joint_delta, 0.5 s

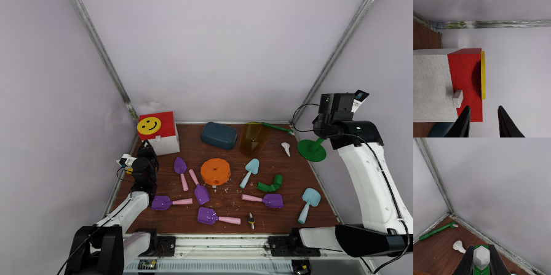R joints 2 83 103 -55 50 29, 351 -425 411, 53 -75 -39, -82 -58 0, 14. L joints 0 69 25 44 -17 -89, 381 352 236, 96 29 0, 0 -1 100, 36. Camera -49 63 800, 64 1 -77, 0 -100 -1

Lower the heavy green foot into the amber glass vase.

R556538504582399417486 L500500500500500500501
